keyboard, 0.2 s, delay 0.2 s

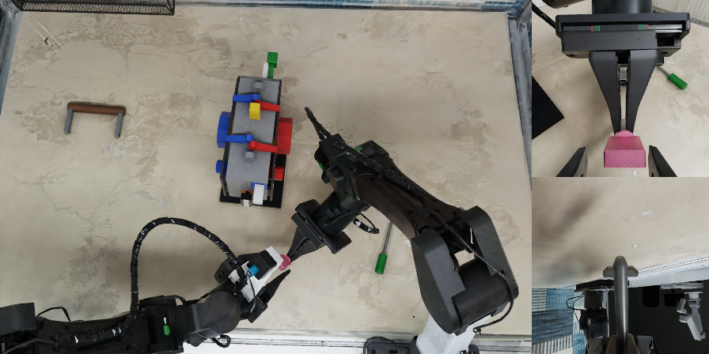R 59 916 146, -59 62 -52, 63 -5 -77, 6. L 21 894 122, 71 41 57, 64 -2 -77, 41. Camera 1002, 1 95 30, 100 -1 0

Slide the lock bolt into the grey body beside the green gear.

R> x6 L> x1
